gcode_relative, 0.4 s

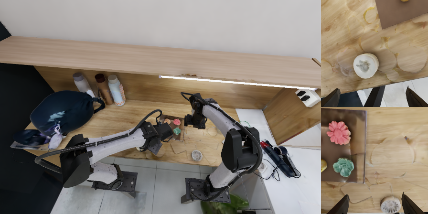R 320 -157 115, 12 1 -99, -4 -100 -1, 73. L 190 99 123, 36 16 -92, -38 -88 -30, 91. Camera -111 24 802, 64 3 -77, 9 -100 3

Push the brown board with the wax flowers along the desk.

T1 G91 G1 X85.9 Y48.6 Z-12.5 A-0.4 B-4.3 C-1.7 S44.0
T2 G91 G1 X-38.4 Y-34.9 Z-6.2 A13.5 B-13.0 C-17.2 S75.2
